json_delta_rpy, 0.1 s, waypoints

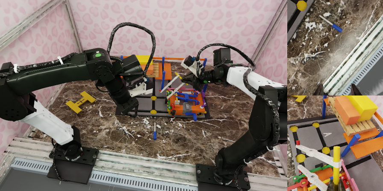R 341 -127 201, 33 76 -55, 94 -28 17, 7. L 110 69 219, 5 -31 -95, -76 -63 16, 36. Camera -278 -32 746, 67 10 -74, 15 -99 0

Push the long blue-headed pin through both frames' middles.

{"right": {"position": {"x": 7.6, "y": -32.7, "z": -2.1}, "rotation": {"roll": -1.2, "pitch": 19.2, "yaw": -14.8}, "grip": 0.00}, "left": {"position": {"x": 25.0, "y": -32.5, "z": -49.8}, "rotation": {"roll": 5.0, "pitch": -8.8, "yaw": 23.1}, "grip": 0.36}}
